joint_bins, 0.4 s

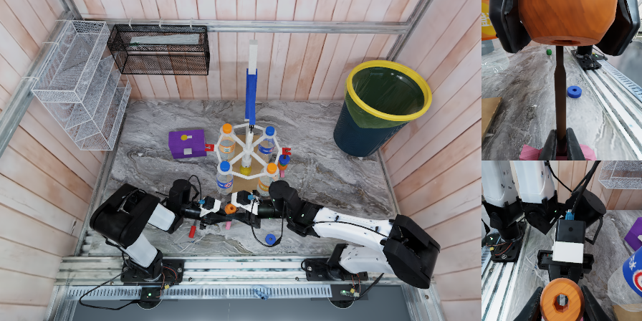R joints 55 72 31 20 -27 -13, 149 43 170, 10 94 -32, 99 -9 5, 33. L joints -25 95 13 52 72 29, 153 55 80, -16 -98 -15, -99 16 0, 8. Camera -130 20 947, 50 -1 -86, -1 -100 1

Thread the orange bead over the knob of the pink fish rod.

129 134 123 140 129 130 0 128 128 128 128 128 128 0
